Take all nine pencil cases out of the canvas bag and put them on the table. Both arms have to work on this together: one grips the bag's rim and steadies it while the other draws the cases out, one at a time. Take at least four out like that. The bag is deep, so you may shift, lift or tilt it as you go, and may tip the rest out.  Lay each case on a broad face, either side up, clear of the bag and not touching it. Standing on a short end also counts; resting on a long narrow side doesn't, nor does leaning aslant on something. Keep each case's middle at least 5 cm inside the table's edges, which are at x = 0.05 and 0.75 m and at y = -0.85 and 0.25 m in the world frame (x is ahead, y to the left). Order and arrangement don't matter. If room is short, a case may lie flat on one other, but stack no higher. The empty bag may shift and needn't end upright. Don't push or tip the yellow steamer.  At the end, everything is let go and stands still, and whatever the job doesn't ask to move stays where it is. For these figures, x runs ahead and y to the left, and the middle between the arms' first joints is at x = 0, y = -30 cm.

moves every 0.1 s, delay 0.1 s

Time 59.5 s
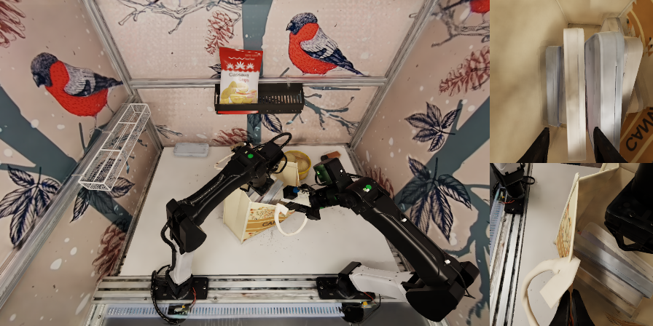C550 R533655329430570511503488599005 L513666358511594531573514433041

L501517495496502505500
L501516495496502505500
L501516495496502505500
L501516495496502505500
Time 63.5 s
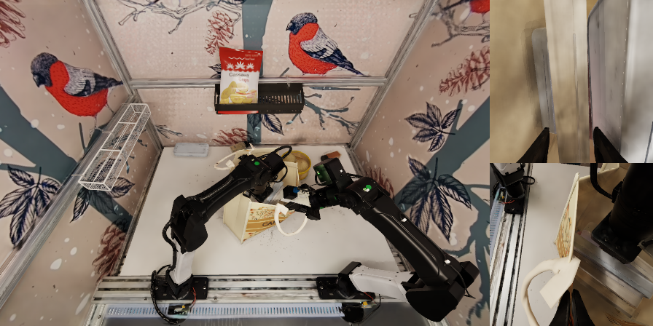C550 R533655329430570511503488599005 L511680358502596527571518431041

L502502500501502496500
L502504499500502496500
L501506499500502496500
L502505498500502496500
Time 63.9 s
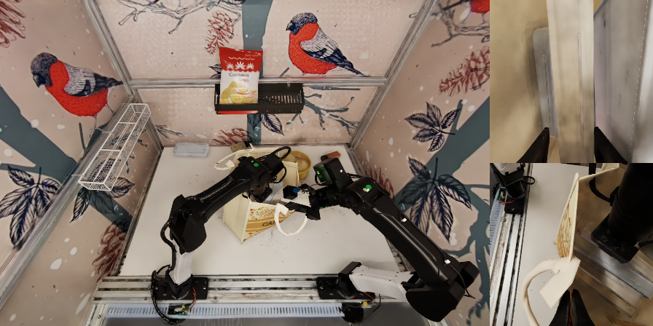C550 R533655329430570511503488599005 L511682359502596528571519432041

L503503496499502496500
L503500495499502496500
L503499495499503496500
L503499495499503496500
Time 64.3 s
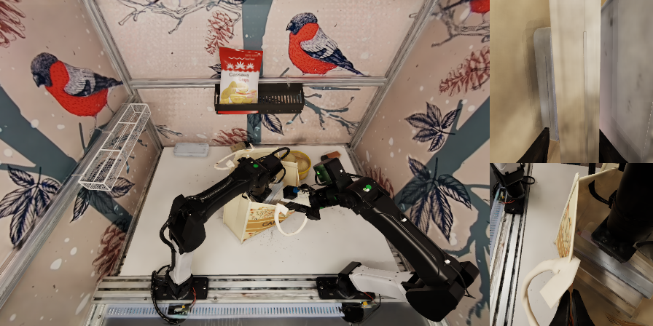C550 R533655329430570511503488599005 L510683359502596529571519432041

L504499495499503496500
L503499494499502496495
L503499494499502496495
L503498495499502496490
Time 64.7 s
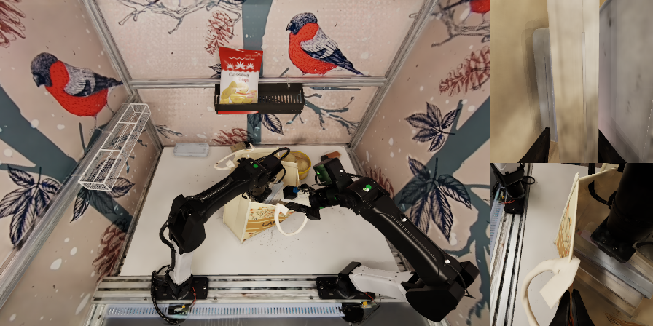C550 R533655329430570511503488599005 L511683359503596529571518432039

L503497495499502497490
L502497495499502497490
L501496496500502497490
L501496497500502497490
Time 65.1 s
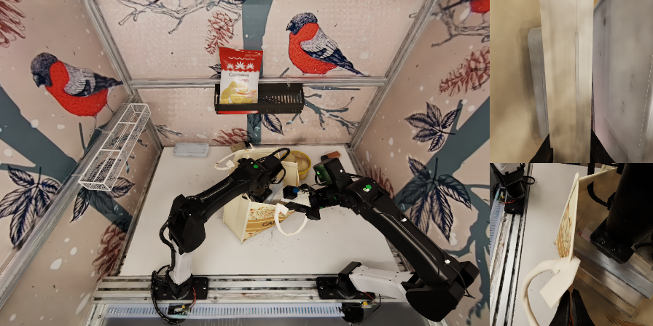C550 R533655329430570511503488599005 L511684359504596528571517432027

L501496496500502497495
L501496496500502497495
L501496497500502497495
L501497496500502497505
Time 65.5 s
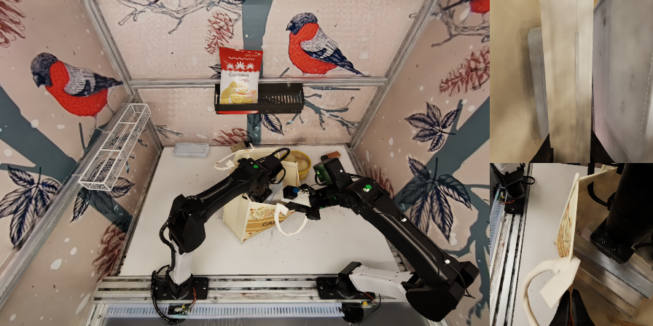C550 R533655329430570511503488599005 L511684359504596528571517432027

L501496496500502497500
L501496496500502497500
L501497496500502497500
L501496497500502497500
L501496497500502497500
L501496497500502497500
L501496496500502497500
L501496497500502497500
L501497497
L500496497
L500496497
L500496497
L500496497
L500496497
L500497498
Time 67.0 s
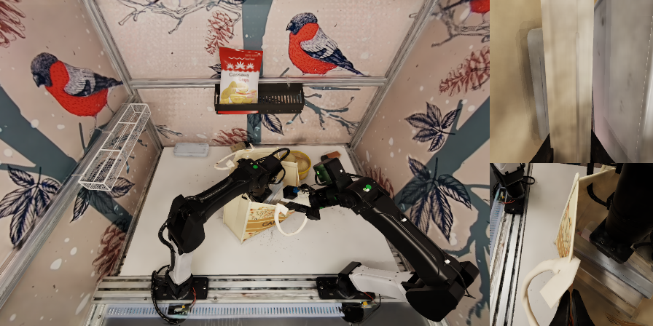C550 R533655329430570511503488599005 L511684359505596528570517431027

L500497498
L500497500
L500497500
L500497501
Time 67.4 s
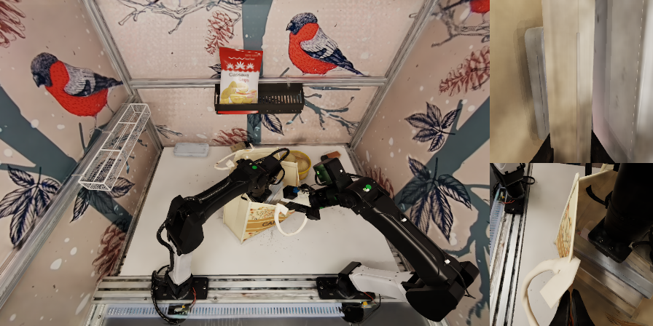C550 R533655329430570511503488599005 L511684358506596528570516430027

L500497501
L500497500
L500497501
L500497501
L500490500496498499500
L500483499492497498500
L500468501493493495500
L499463503494489492500
L496462502496485492500
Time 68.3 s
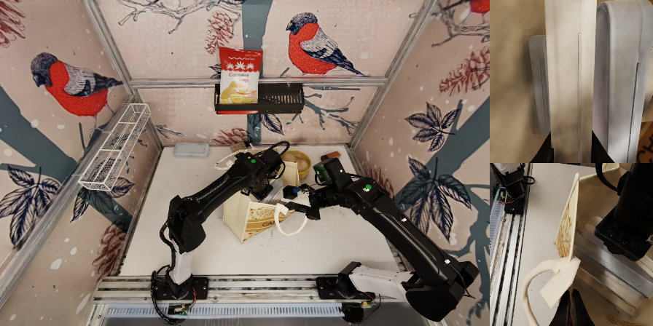C550 R533655329430570511503488599005 L513675358511596525571510431026

L495462502497483493500
L498465499499480493500
L500469497500478492500
L501476493501477491500
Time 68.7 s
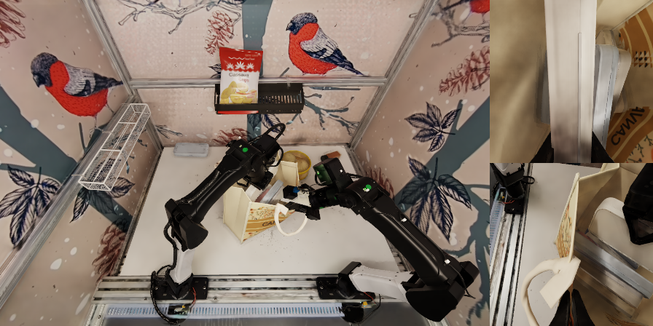C550 R533655329430570511503488599005 L513660359519594528581501441026

L504478492503476490500
L506473491506476489500
L505463492510476486500
L502452497514477483500
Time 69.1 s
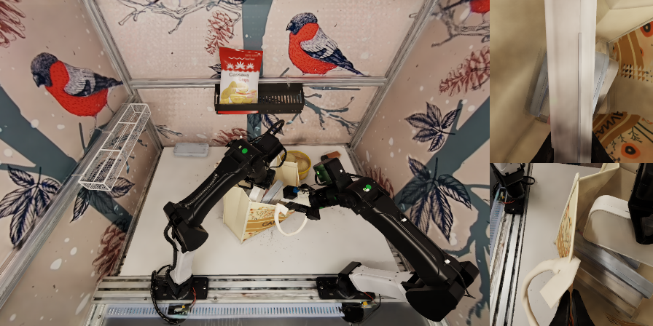C550 R533655329430570511503488599005 L515655355521593532590495457026

L501445501517479481500
L498443512520480481500
L496443520522481481500
L491451535520482482500
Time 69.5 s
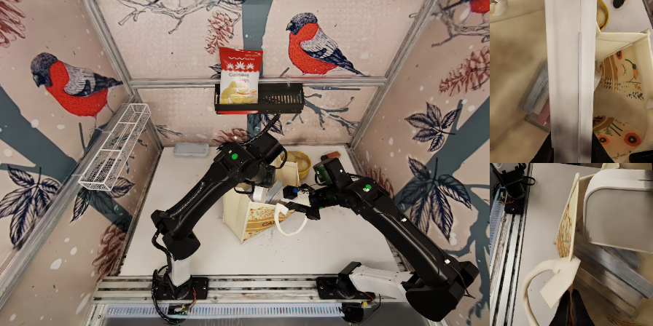C550 R533655329430570511503488599005 L515642352528585546594486470026

L487459545518484483500
L485466551516486484500
L488476542512489489500
L488473536512492489500
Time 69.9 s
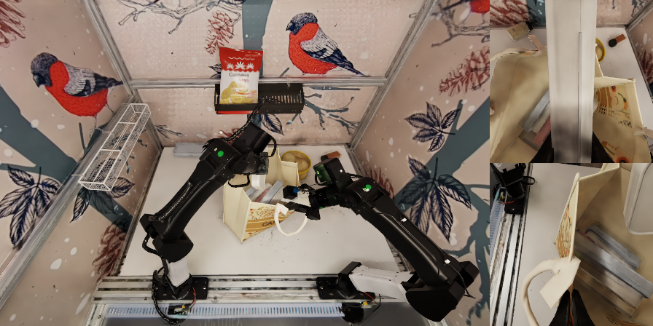C550 R533655329430570511503488599005 L510634362531574560595476480026

L485469534513494488500
L481465537514495487500
L483467531514495488500
L483464529514496488500
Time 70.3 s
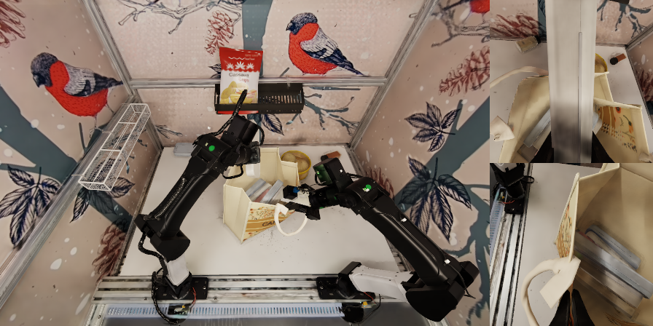C550 R533655329430570511503488599005 L504630371531569566595471486026

L482464528514496488500
L477462531514495487500
L480466527513495489500
L479467526512495489500
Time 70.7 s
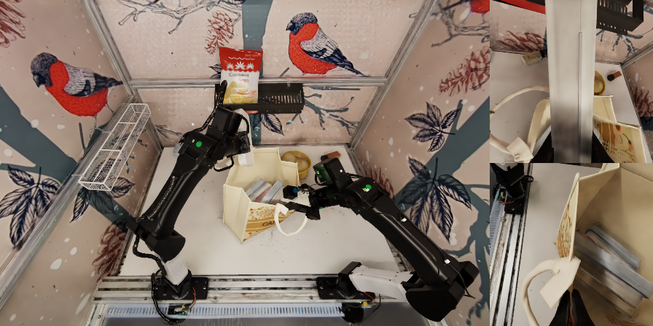C550 R533655329430570511503488599005 L496625379533561572592464489026

L479467527512495488500
L474466530512493486500
L478468526511494488500
L477474525511493488500
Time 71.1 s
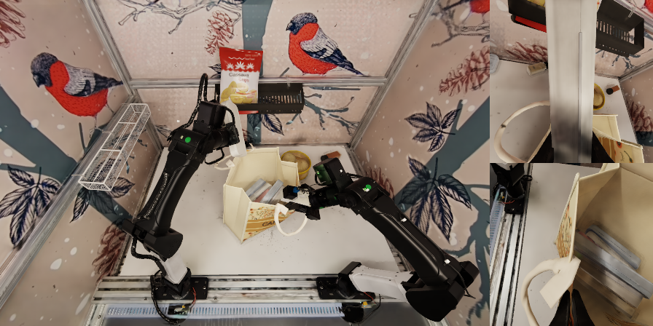C550 R533655329430570511503488599005 L489622385533557576590458493026

L475479525510493488500
L469483528510491487500
L474480524510492489500
L476484523511491489500
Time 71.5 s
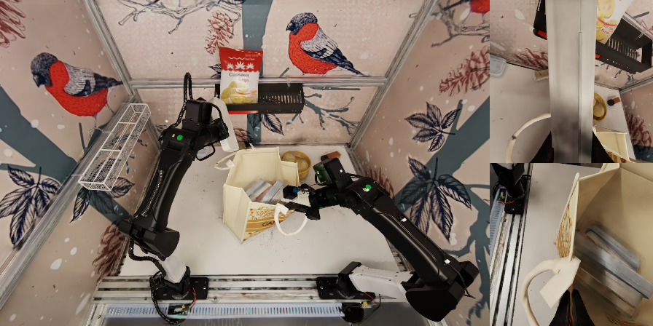C550 R533655329430570511503488599005 L478623393529554579587451501026

L477487523512491488500
L473494526511489487500
L469495530511487487500
L468494532512486487500
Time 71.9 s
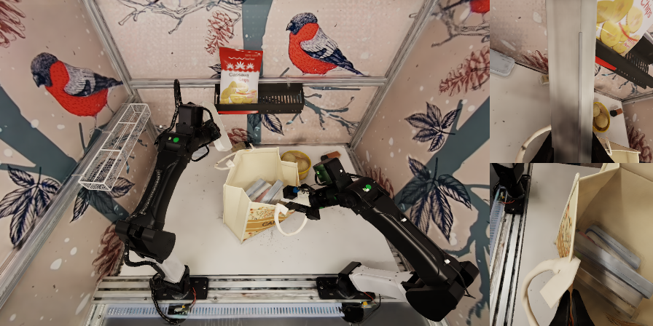C550 R533655329430570511503488599005 L472628397526552581584446507026

L476488526512489488500
L477489527512489489500
L477490529511488489500
L480491527511489490500
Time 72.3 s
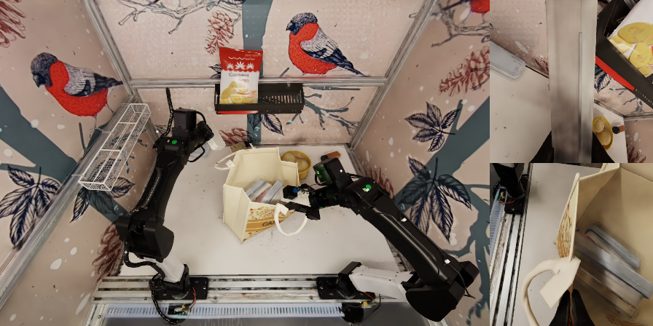C550 R533655329430570511503488599005 L462635404519550584577439519026

L478499530508488490500
L477508534507487490500
L477511535506487491500
L474517537505486491500
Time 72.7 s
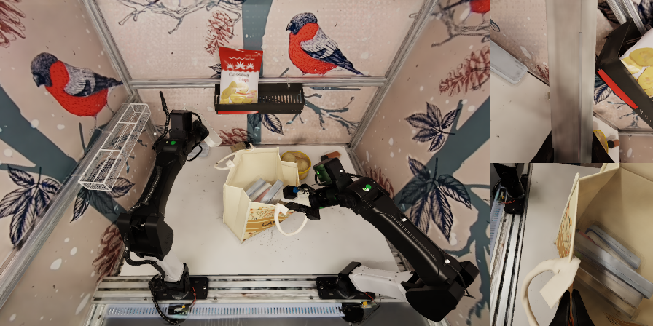C550 R533655329430570511503488599005 L456638410515547587570433525026

L472517537505485491500
L474512534505486492500
L472513534505485491500
L471515534505484491500
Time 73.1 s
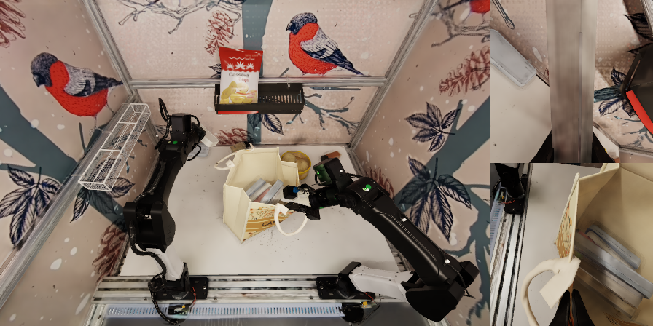C550 R533655329430570511503488599005 L450647417508550586562430535026

L472511532506485492500
L470513533506484492500
L469513534506484492500
L467514536506483492500
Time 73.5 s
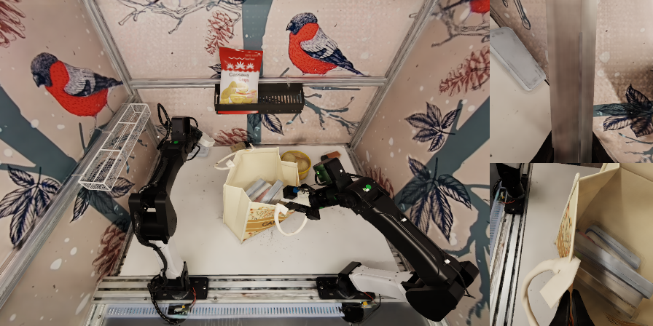C550 R533655329430570511503488599005 L443656423501552585552427544026

L474504530507486494500
L473501530508486494500
L472500531509485493500
L468502536509484492500
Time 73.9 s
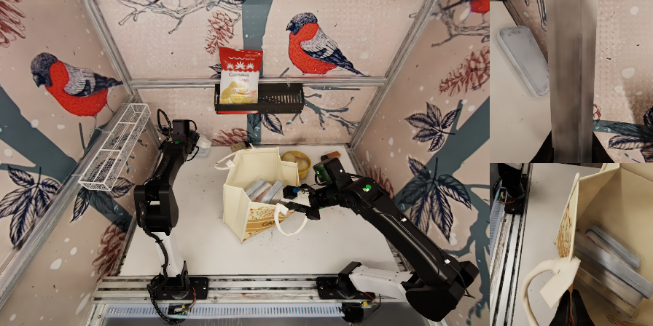C550 R533655329430570511503488599005 L437666429495556583543426552026

L464511536507483492500
L464517535506482492500
L465518533506482492500
L466518532506483493500
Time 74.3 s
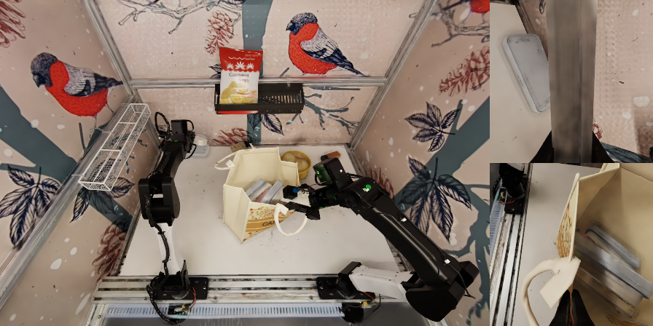C550 R533655329430570511503488599005 L429674436489558581530424558026

L466517531506484493500
L465518530506484493500
L471511524506487495500
L472516521505488496500
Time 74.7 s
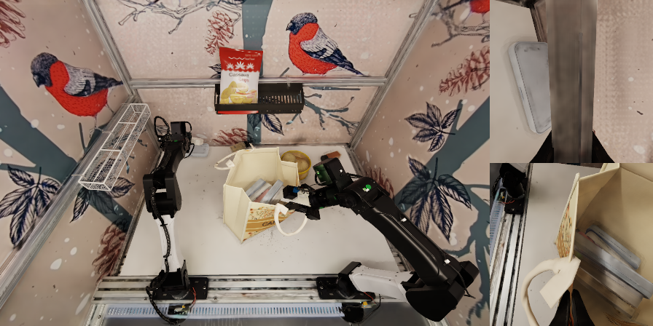C550 R533655329430570511503488599005 L421683443483559579517423562026

L473521519504488496500
L471527522504488495500
L475521518504489496500
L476525515504490497500
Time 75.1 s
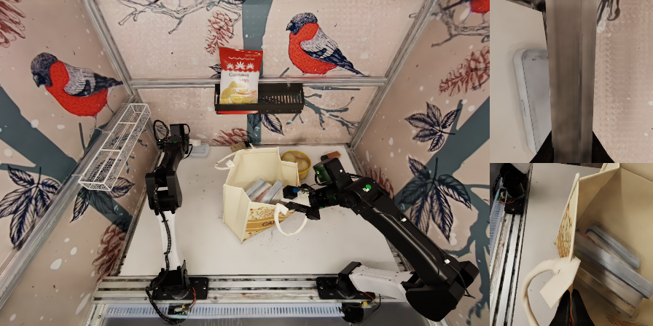C550 R533655329430570511503488599005 L416692447480561576508423564026

L480523513505492498500
L481521515506492499500
L483515514506493500500
L485515512506494500500
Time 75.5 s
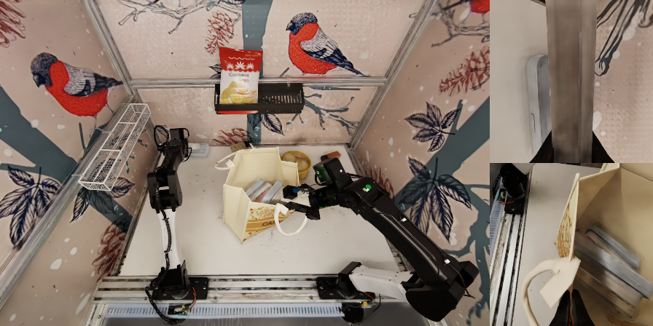C550 R533655329430570511503488599005 L413701448479564574503425566026

L487511512507495501500
L488514510506495501500
L488518508505495501500
L488520507503495501500
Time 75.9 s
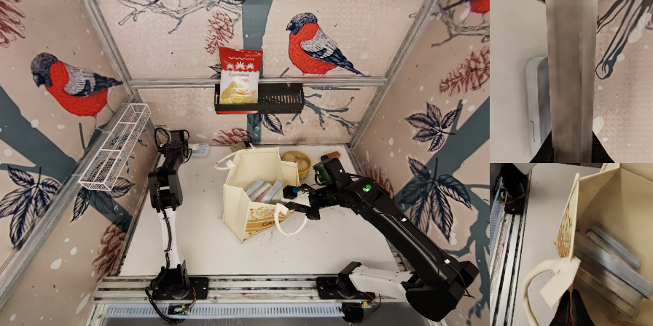C550 R533655329430570511503488599005 L412703450478561576502423563026

L489522505502495501500
L489524504501495500500
L489527502500496500500
L490530501500496500500
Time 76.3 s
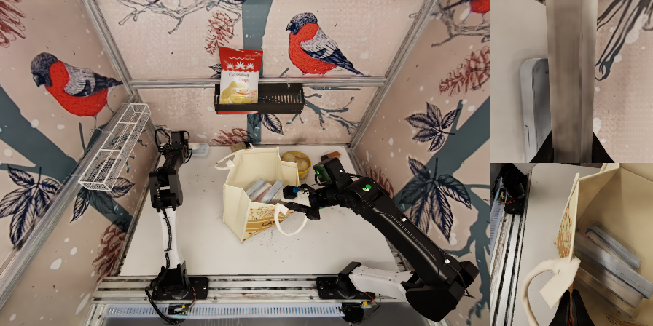C550 R533655329430570511503488599005 L412703451478559578502421561026

L490529500499496500500
L490529499498496500500
L491529498497496500500
L490529498497496500500
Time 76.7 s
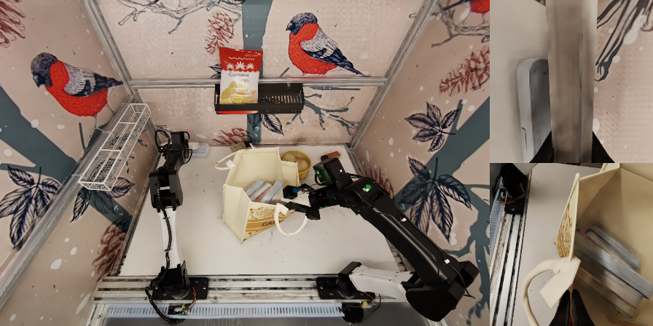C550 R533655329430570511503488599005 L412704452478557579502419559026

L491529498496496500500
L491529497496496500500
L491529497496496500500
L491529497496496500500
L491529497496496500500
L491529497496496500500
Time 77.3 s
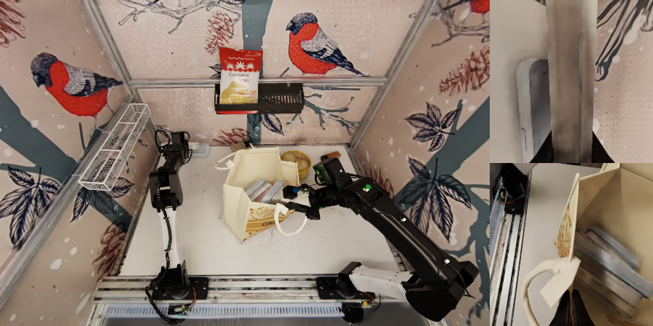C550 R533655329430570511503488599005 L412704452478557579502419558026

L491528497496496500500
L493527494494497500500
L494526493493498500500
L494526492493498500500
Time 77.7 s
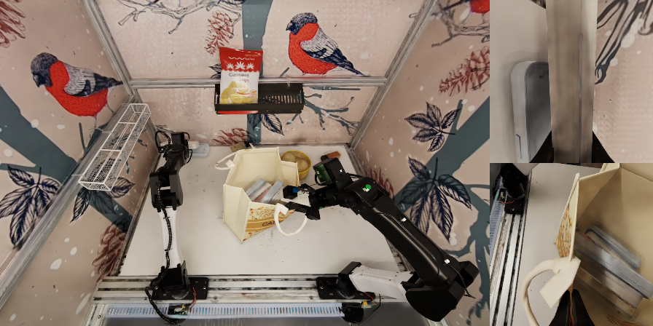C550 R533655329430570511503488599005 L411704454476554581501417556026

L494526492493498500500
L494526492493498500500
L494526492493498500500
L494527492493498500500
L494526492492498500500
L495525491492498500500
L496525491492498500500
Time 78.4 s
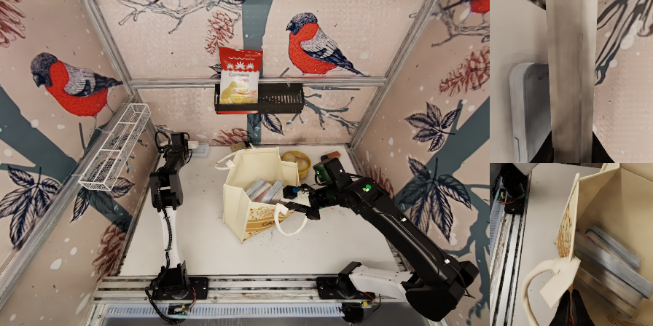C550 R533655329430570511503488599005 L411704454476553581501416555026

L496525491492498500500
L501510487491499500500
L506495483491499500500
L512475477491499501500
L518455472491499501500
L524435469493501501500
L530417473498503502500
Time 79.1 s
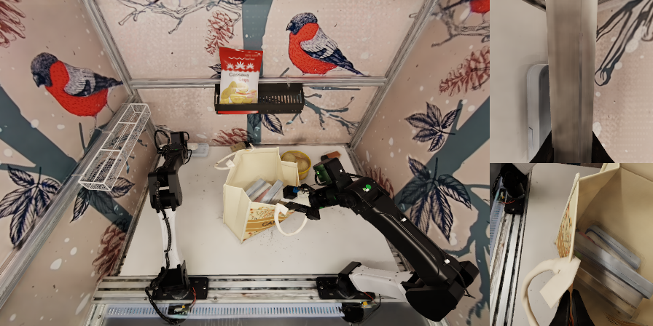C550 R533655329430570511503488599005 L411703448474561575499422563026

L526420484503503502514
L518426495509502502500
L518418494510503502496
L514428497510503502490
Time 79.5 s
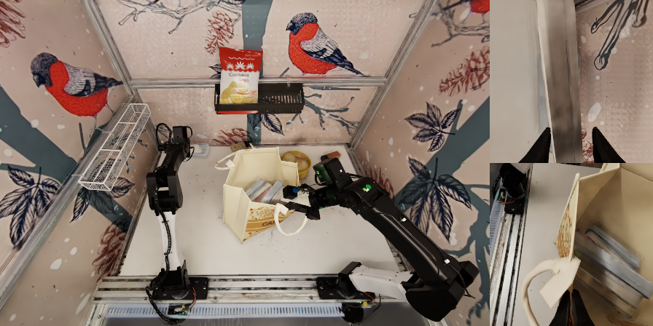C550 R533655329430570511503488599005 L417695442476567570501428569036

L520411491510504503495
L518413496512504503510
L517420498513504502509
L522415492512506503505
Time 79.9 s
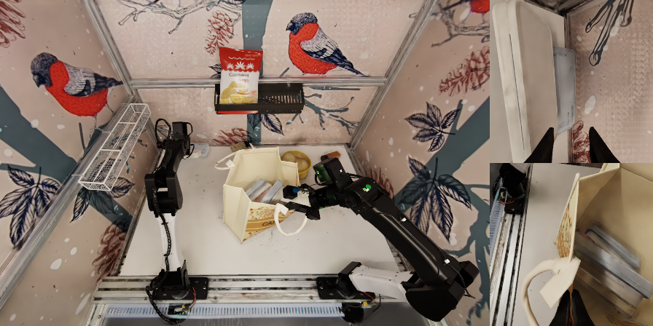C550 R533655329430570511503488599005 L420686439476567570502428570035

L518429492510505503500
L526417485510507504500
L522422489511506503509
L517429492511505503509
